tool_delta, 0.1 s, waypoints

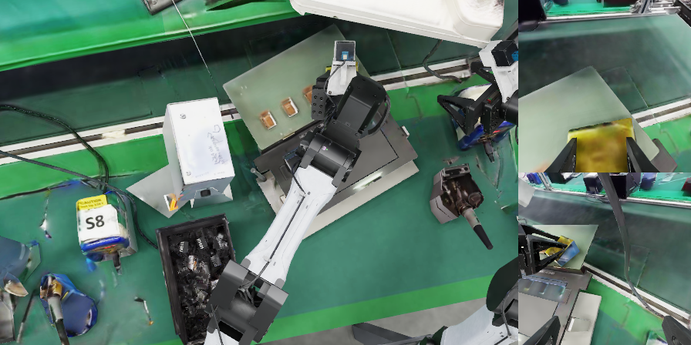R 346 962 346, -67 51 54, 70 20 68, 94. L 149 1012 378, 10 59 80, 99 -8 -6, 44. Camera 1177, 0 98 20, 100 0 0

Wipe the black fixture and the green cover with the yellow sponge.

R501499500500500499501 L508506444497503501495
